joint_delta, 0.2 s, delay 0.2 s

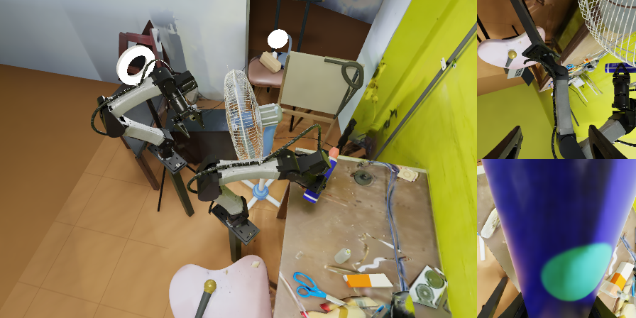R joints -36 67 64 -50 -4 -41, 257 -403 216, 52 -29 -80, 0 -94 34, 49. L joints -14 53 63 -90 53 -69, 85 71 262, -10 -80 -60, 79 -43 44, 69. Camera -278 -524 1127, 38 37 -85, 70 -71 0

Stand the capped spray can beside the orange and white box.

R471575480677655646457 L500500500500500499501
